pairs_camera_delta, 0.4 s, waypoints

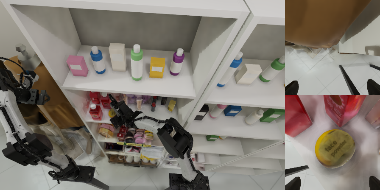R -152 135 995, -48 6 88, 70 -58 42, 93. L -508 13 770, 4 11 99, 100 7 -5, 94. Camera 1315, 2 -57 -82

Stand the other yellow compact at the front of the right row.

R: position x=-34 y=-11 z=+44 rotation rx=+1.6 ry=-1.2 rz=+1.1 grip=-5 | L: position x=+0 y=+0 z=+0
